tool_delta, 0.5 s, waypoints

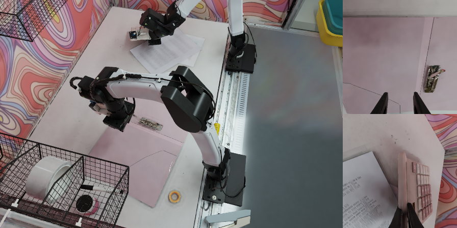R -130 742 876, -55 66 51, -14 -68 72, 9. L -173 714 376, 2 100 0, 41 0 91, 35. Camera 810, 0 86 51, 100 0 0

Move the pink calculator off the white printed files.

R532534545509534481491 L500500500500500499501
